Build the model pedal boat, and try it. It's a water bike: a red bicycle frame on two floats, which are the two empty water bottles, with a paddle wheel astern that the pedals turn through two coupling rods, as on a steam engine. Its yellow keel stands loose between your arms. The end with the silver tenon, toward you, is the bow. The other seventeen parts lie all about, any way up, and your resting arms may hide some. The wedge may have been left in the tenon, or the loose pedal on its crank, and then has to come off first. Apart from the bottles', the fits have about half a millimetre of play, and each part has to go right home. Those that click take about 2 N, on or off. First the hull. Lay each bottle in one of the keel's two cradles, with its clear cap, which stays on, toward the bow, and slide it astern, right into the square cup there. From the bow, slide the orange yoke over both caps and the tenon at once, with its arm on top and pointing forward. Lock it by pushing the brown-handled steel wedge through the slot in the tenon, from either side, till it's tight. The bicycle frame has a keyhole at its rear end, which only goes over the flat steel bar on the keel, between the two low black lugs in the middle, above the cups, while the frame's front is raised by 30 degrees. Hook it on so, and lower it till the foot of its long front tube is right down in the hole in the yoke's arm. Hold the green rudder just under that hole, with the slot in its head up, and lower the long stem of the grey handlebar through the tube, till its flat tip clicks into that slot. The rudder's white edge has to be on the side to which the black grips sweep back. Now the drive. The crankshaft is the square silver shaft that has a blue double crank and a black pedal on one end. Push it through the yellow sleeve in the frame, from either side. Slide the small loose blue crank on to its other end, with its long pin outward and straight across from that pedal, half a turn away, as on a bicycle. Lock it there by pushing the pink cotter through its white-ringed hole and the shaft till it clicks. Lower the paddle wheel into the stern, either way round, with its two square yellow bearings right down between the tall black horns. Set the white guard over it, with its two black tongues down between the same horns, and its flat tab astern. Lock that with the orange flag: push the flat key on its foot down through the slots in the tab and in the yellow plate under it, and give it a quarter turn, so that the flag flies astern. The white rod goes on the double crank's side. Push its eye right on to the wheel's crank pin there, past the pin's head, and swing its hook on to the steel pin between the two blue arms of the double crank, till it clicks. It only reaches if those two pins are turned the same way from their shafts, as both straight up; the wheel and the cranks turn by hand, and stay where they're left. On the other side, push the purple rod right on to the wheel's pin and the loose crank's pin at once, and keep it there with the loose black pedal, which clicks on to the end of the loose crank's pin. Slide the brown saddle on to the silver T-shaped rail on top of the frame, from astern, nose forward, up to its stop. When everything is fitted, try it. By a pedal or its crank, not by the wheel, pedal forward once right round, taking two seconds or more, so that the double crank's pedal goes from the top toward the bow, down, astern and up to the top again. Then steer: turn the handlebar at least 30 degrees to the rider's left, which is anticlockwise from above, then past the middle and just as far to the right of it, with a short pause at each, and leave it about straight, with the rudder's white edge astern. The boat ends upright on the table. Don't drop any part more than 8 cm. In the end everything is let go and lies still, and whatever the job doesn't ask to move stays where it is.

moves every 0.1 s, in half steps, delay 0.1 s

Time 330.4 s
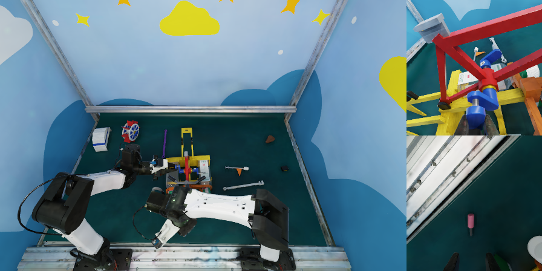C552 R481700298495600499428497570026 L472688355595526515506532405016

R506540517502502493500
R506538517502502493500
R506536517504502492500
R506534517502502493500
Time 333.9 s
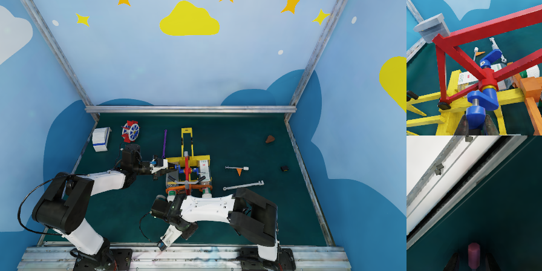C552 R483718300500600499429500570026 L472688355595526515506532405016

hold
hold
R500500500500500500474
R500500500500500500474
R500500500500500500491
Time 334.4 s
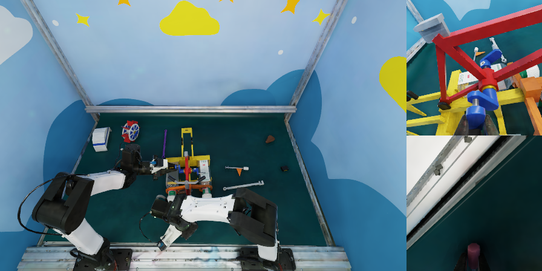C552 R483718300500600500429500570010 L472688355595526515506532405016

R502500499500500500491
R500500500500500500491
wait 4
R515474495498500492491
R532448489495500485491
R530414490496500487491
R517384494498500494491
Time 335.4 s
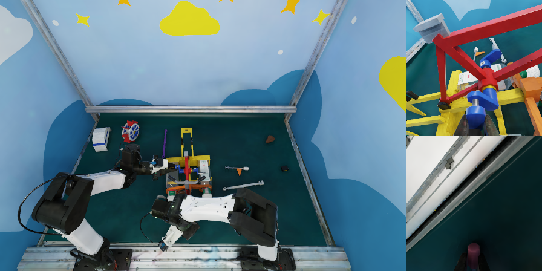C552 R485716299505600498429505570010 L472688355595526515506532405016

R502356499501502504491
R496342501503502510491
R498336501504504513491
R503336497506506517491
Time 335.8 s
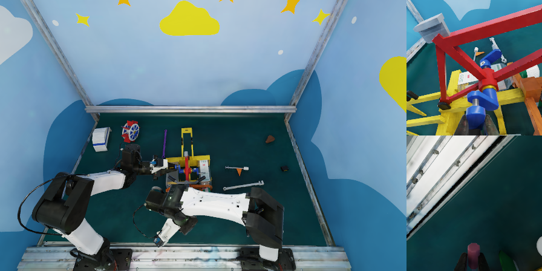C552 R483697300501600499429502570010 L472688355595526515506532405016

R516344505504520520491
R525352513505532522491
R537380522502546518491
R542404524499552517491
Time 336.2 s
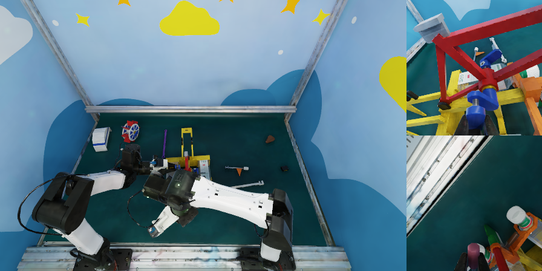C552 R482676302491600503435492576010 L472688355595526515506532405016

R544426526499556515491
R542436524499558515491
R538438526499558517491
R536440526499558517491
